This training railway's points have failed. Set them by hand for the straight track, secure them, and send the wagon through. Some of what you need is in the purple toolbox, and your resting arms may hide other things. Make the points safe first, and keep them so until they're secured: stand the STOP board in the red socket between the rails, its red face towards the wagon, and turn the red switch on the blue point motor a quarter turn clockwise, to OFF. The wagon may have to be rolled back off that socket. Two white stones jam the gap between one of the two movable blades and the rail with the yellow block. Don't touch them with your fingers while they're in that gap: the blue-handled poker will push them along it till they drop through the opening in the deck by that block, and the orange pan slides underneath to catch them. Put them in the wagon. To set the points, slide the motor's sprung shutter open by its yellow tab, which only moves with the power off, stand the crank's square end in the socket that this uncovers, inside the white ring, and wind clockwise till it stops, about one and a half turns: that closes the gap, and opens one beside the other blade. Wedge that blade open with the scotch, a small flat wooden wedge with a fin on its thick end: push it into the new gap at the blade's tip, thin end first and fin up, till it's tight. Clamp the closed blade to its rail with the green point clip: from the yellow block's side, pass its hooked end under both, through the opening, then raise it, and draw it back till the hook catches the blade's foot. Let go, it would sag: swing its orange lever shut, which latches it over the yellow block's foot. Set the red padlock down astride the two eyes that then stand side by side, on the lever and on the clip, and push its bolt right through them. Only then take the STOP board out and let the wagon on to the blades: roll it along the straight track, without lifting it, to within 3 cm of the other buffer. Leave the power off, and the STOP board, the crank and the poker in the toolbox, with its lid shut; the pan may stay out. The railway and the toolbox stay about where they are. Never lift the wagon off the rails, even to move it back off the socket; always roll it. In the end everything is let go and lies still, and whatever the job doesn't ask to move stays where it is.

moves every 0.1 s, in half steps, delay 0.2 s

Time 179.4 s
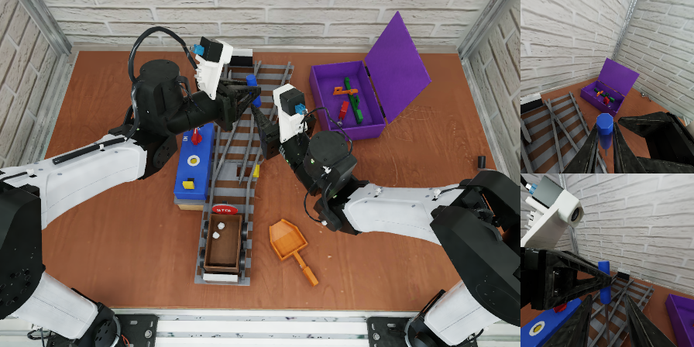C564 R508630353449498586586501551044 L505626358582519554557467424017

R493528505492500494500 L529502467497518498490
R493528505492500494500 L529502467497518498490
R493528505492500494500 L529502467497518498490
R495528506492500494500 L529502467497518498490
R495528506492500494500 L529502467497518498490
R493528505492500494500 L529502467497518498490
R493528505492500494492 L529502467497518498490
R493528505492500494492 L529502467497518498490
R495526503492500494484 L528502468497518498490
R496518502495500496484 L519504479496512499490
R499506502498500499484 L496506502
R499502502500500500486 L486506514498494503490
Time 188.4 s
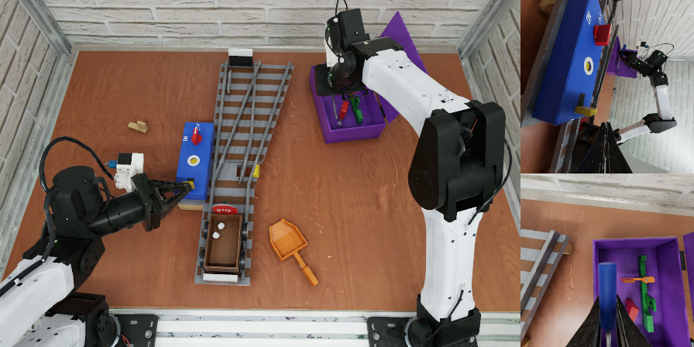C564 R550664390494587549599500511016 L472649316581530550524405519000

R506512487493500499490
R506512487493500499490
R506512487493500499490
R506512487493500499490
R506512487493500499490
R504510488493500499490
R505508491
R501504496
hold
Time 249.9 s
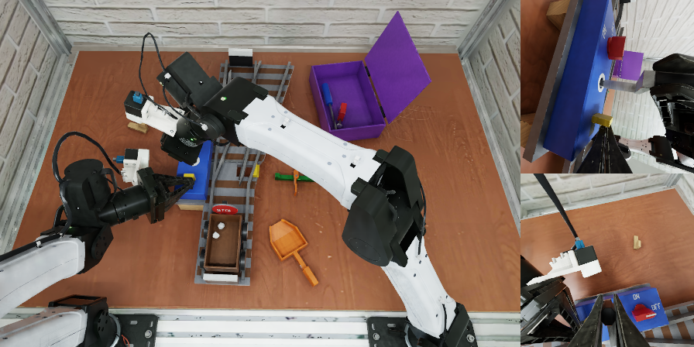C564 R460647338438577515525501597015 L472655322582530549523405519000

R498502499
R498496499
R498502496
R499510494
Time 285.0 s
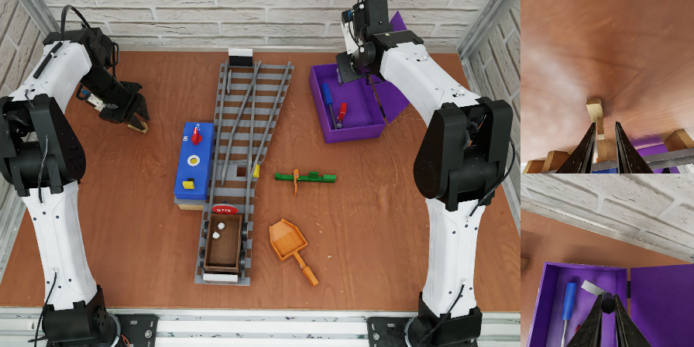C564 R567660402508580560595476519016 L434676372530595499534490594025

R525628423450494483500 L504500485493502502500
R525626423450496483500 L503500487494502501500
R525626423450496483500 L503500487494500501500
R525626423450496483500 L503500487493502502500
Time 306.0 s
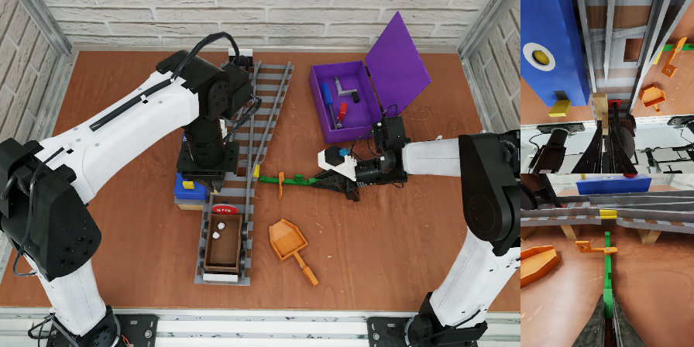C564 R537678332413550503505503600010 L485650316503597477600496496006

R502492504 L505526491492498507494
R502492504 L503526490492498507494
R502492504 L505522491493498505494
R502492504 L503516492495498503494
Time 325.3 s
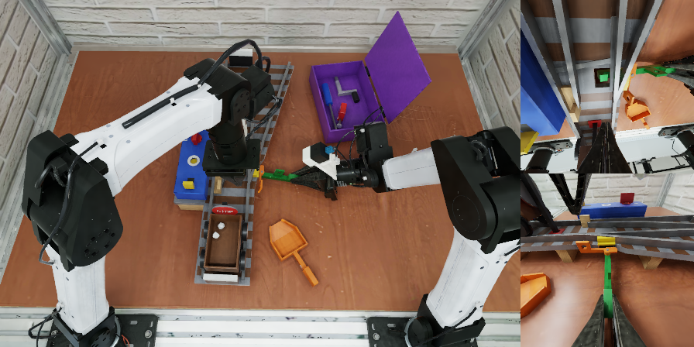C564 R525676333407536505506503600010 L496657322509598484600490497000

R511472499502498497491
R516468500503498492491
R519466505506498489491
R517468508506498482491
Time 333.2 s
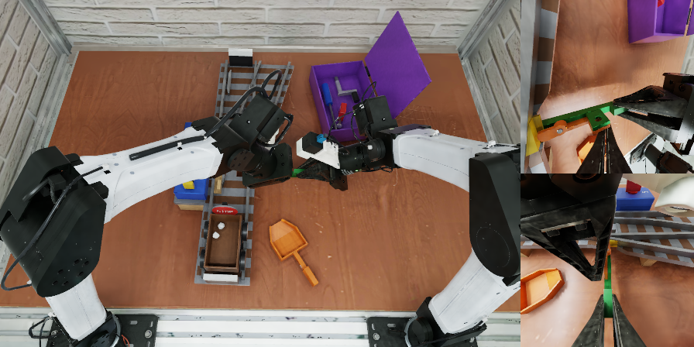C564 R528668333419558502503501600010 L521663329552584514585447499000

R504494501 L499502524507496501500
R504494501 L499502524507496501500
R504494501 L497500523507496501500
R504494501 L497500523507496501500
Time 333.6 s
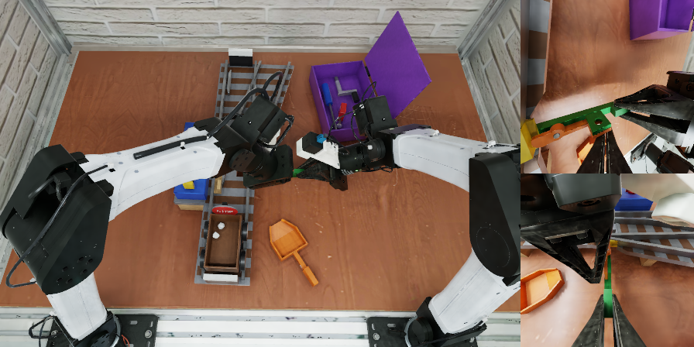C564 R528668333419558502503501600010 L522664328552584512585447499000

R504494501 L497500523507494501500
R504494501 L497500523507494501500
R504494501 L497500523507494501500
R504494501 L497500523507494501500
R504492501500502503504 L495496506510494503504
R504494501 L491490488512492504500
R504494501 L490486474519490512500
R504494501 L487480462522488517500
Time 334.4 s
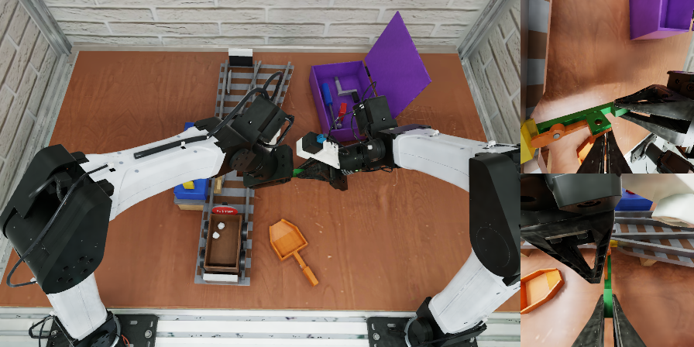C564 R528668333419558502503501600010 L522665328552584512585448498000

R502496501500502503514 L490472454527486524500
R500498500500502503510 L494468449532486528500
R499500502500502503522 L486474450534484534500
R492508497499500502515 L474484452532480540500
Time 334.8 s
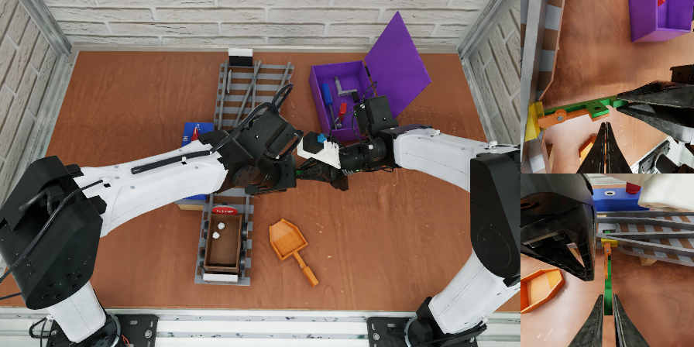C564 R528667333419558502504502600018 L522663325544586525590456495000

R492512497499500502509 L466490456535478540500
R492512497 L465488460539478538500
R514490498 L469490465542480531500
R534470502498500499500 L468496470540482527500
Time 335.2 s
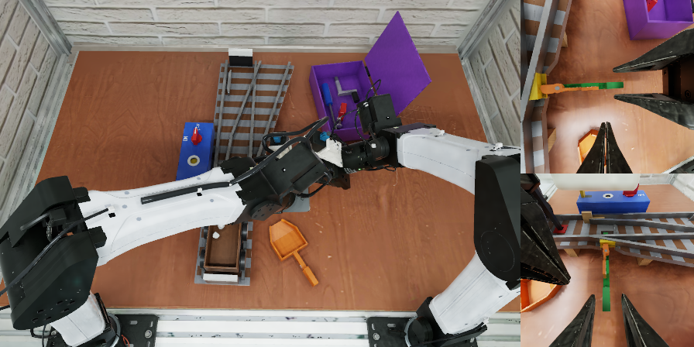C564 R529666333419558503504501600036 L523662319529587539595471493000

R546454503 L465504473535484523500
R539440518504502485500 L467512471538484523500
R531440522504504472500 L470516466544484522500
R519464515501504473500 L472518471536488519500
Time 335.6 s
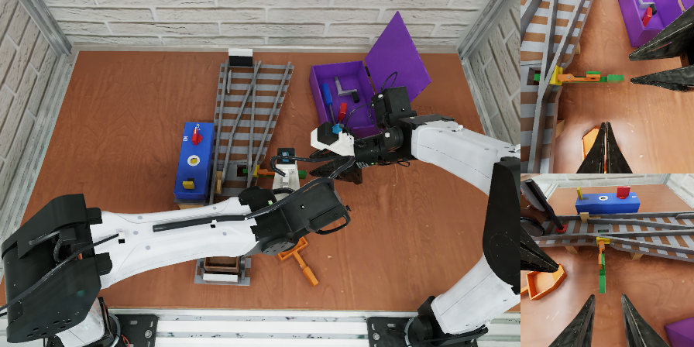C564 R535661335420560506507500600036 L522661314516579559599485494000

R522478527500508467500 L472518471536488519500
R529490538497510462500 L471512472541486519500
R523496539498510468500 L473508476535488517500
R526508554498514470500 L476506479524492514500
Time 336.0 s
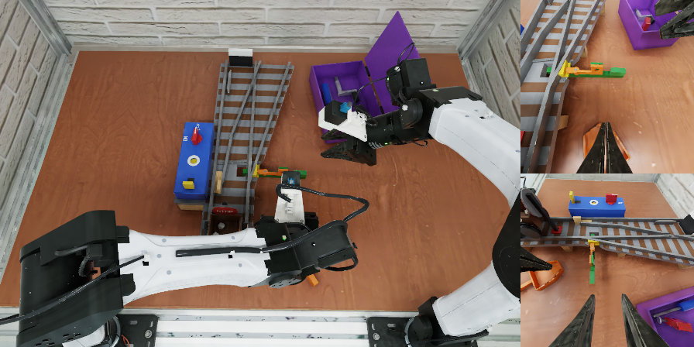C564 R539651340426567511510494599036 L521663309509570571600493494000

R533532559492518471500 L472498490515494510500
R537534573492520471500 L471496495509494507500
R538530584497522472506 L473502492507496508500
R540530588498524473506 L475504490505498509500
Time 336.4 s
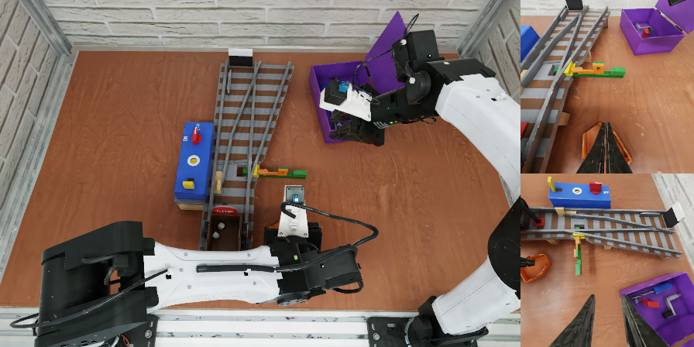C564 R544645348439577519514488598036 L521664307504561580600497497000

R542532589500524474500 L475504490503498510500
R541538591498526473500 L476504489503498510500
R542540592500526472500 L476506489503500510500
R543542590501526473500 L476506489503500510500
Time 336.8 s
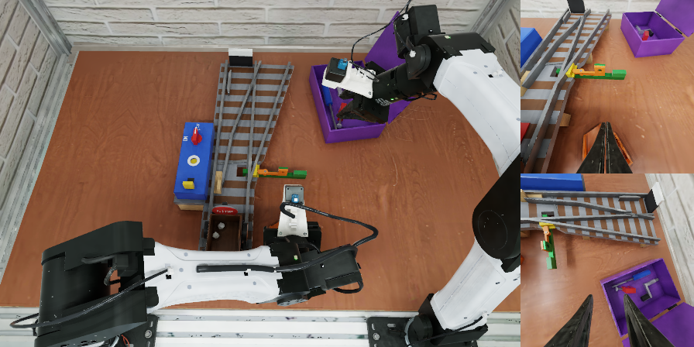C564 R550644361450583527522482596041 L521664307503560580600497498000

R538554578495522478500 L476506489503500510500
R532564563488518486500 L476504489503500510500
R523570551485512490500 L476504489503500510500
R515564532485510493500 L476504489503500510500
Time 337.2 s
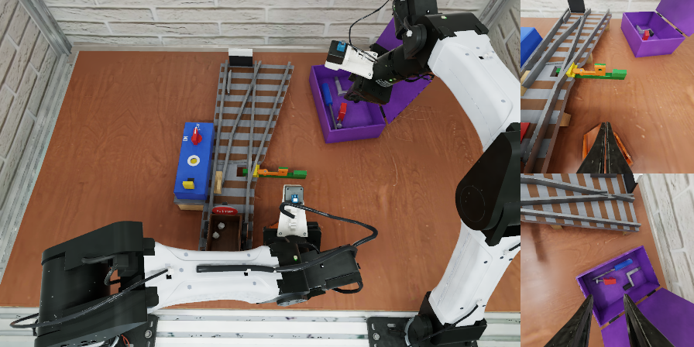C564 R556645374463587533529477593041 L521664307503560580600497498000

R509560525487506494500 L476504489503500510500
R505556519488506496500 L476504489503500510500
R503556522490504497500 L479502491502498507500
R502558520488504499500 L488496493
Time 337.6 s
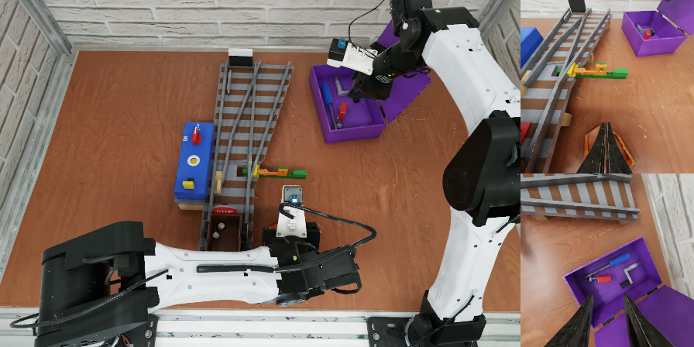C564 R559649378466589530531481593041 L520664307503560580600498498000

R501558518488504499500 L495492493
R501556518491504498500 L497492495
R501554518491502498500 L499494494
R499550517493502499500 L499494494
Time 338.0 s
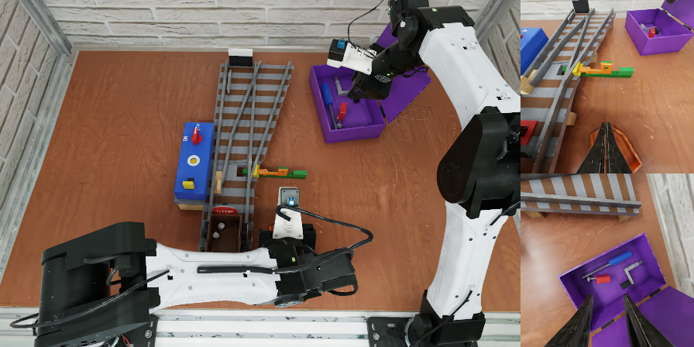C564 R560653379467591527532484593041 L518665307500559581600500500000

R498546516493502499500 L499494494
R496544512493502499500 L499494494
R493540512 L499494494
R494540511 L499494494
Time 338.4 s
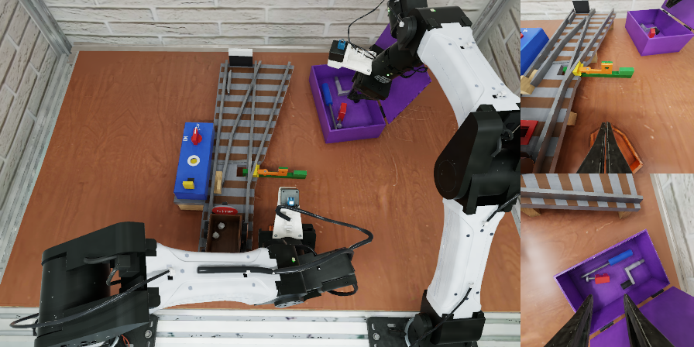C564 R561654380467591525532486594041 L518665307500559581600500500000

R494540511 L499494494
R494540511 L499494494
R493540512 L500494497
R494540513 L500494500
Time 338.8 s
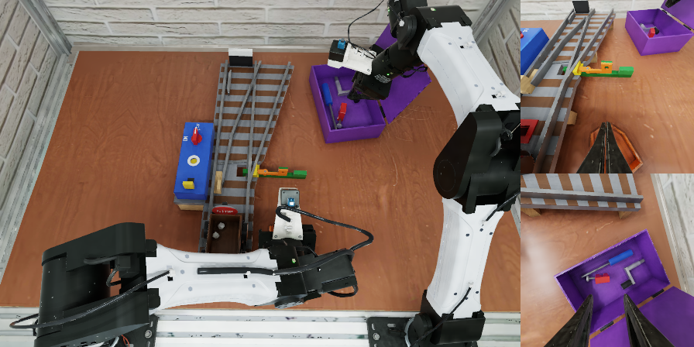C564 R561654380467591525532486594041 L518665307500559581600500499000

R494540513 L500494500
R494540513 L500494500
R494542513 L500494500
R493542512 L500494500
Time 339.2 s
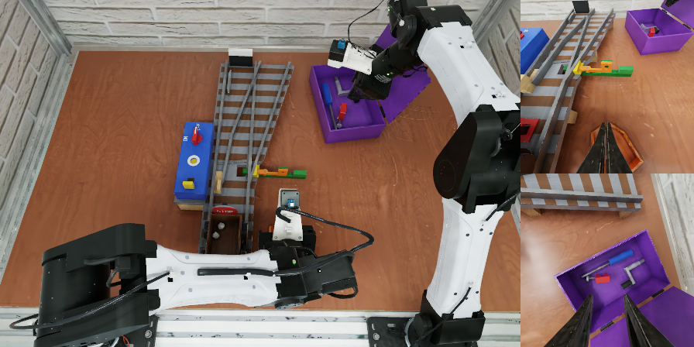C564 R561654380467591525532486594041 L518665306500559581600501499000

R494542513 L500494500
R494540513 L500494500
R494540513 L500494500
R494540513 L500496500
R494542513
R494542513
R494536511
R494526511
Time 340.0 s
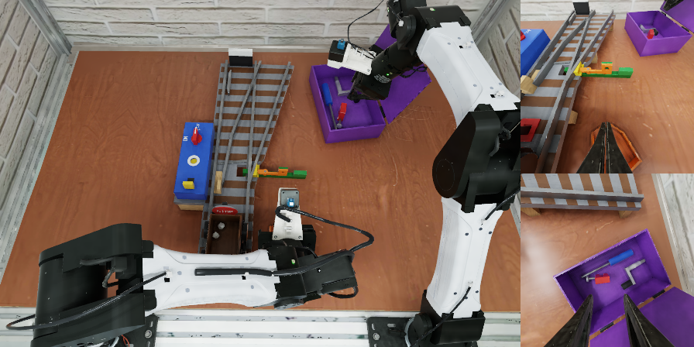C564 R561656380467591524532487594041 L518664306500559581600500499000

R494522511
R494522511
R494522511
R494522511
R495522509
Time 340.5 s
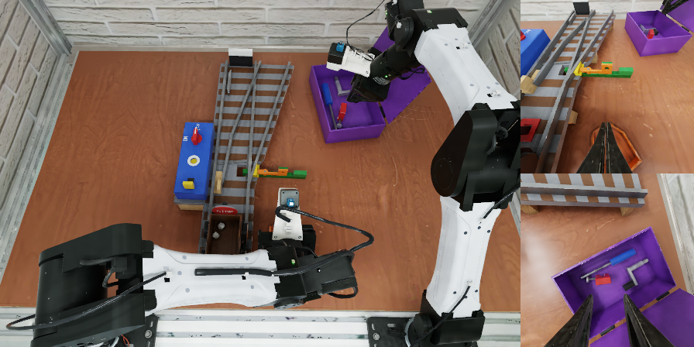C564 R561657380467592523532488594041 L518664306500559581600500499000

R494522508
R495522506
R495522506
R495520506
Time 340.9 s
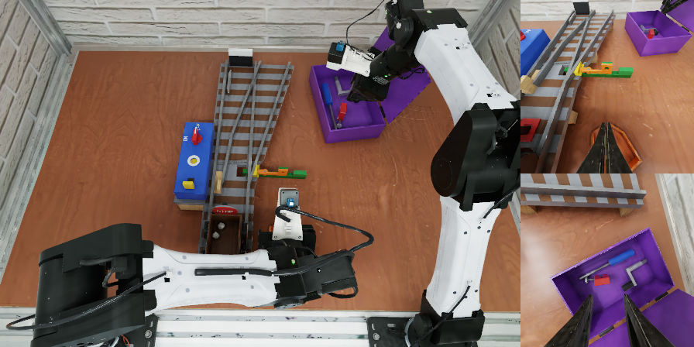C564 R561657381467592524532487594041 L518664306500559581600500499000

R495520506
R495520506
R496518505
R496514505
R496512505
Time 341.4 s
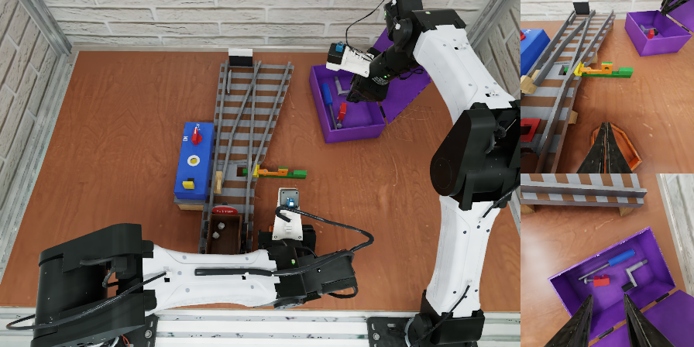C564 R561658381467592523532487594041 L518664306500559581600500499000

R498514503
R498512503
R499512504
R498514503
R498514503
R498512503
R496536499494494498508
R491556495487488497508
R491556495487488497505
R492556491488488499500
R493544487490488500500
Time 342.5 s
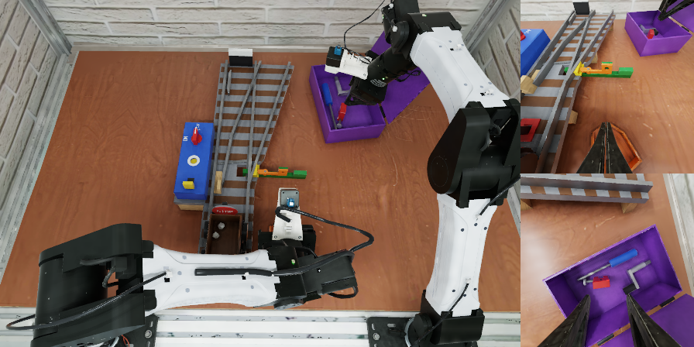C564 R561662381467592521531490595049 L518664306500559581600500499000

R492532491493490499500
R492540491492492501500
R491538493492494501500
R492532494493496502500
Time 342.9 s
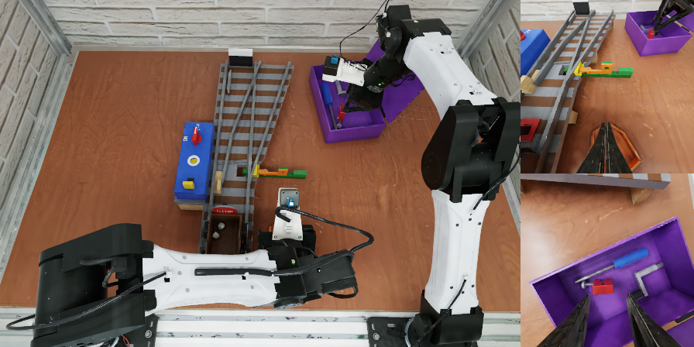C564 R561667381468593517527492596050 L518664306500559581600500499000

R492522494495496503500
R491522495495496503500
R489526494495496503500
R489530494495496503500
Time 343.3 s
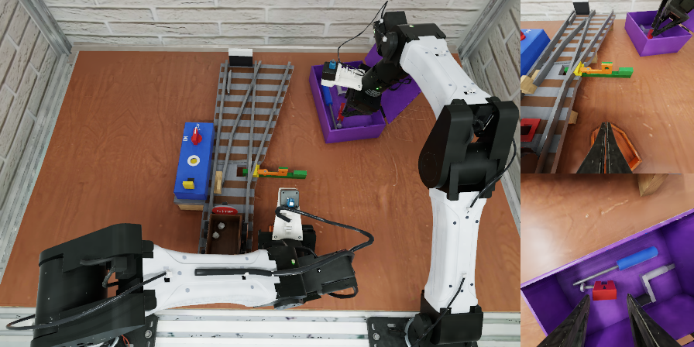C564 R561671380468594514526495596050 L518664306500559581600500499000

R491530495495496503500
R491524495495498503500
R489522494495498503500
R489516494
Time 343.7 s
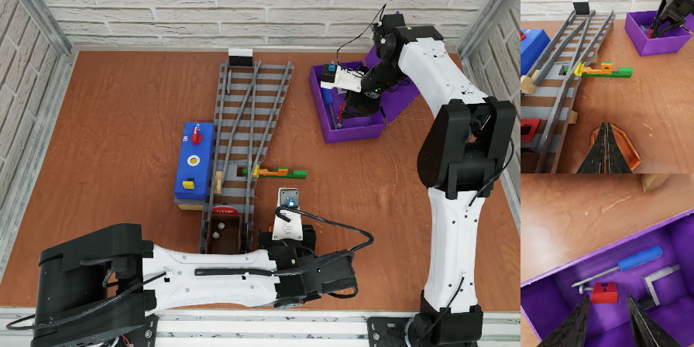C564 R561673380468594513526496597050 L518664306500559581600500499000

R491514495
R491514495
R491514495
R491514495
R491514495
R491512495
R492510497
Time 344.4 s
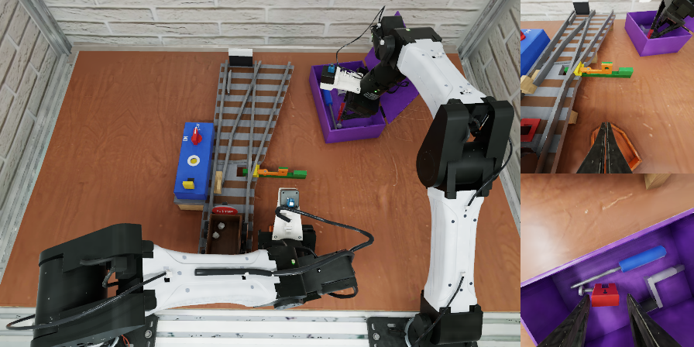C564 R561674380468594512526497597050 L518664306500559581600500499000

R495506496
R495502496
R494500498
R495502496
